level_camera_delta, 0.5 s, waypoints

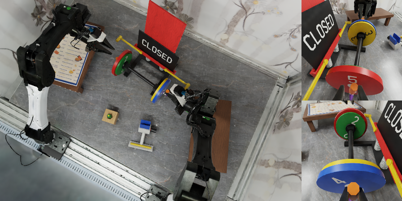R 74 898 193, -73 38 57, 61 1 79, 13. L -175 867 372, 84 34 -42, -44 -2 -90, 20. Camera 1022, -1 98 18, 100 1 0

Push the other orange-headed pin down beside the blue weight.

R492491502503497502487 L500500500500500500501
